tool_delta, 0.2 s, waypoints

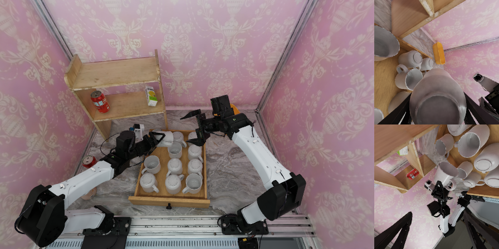R -7 561 431, -85 50 19, 25 69 -68, 95. L -136 672 457, 67 35 66, 48 -88 -2, 74. Camera 890, 0 77 63, 100 1 0

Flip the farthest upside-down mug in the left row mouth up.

R490493518499491513500 L504544486471505494488
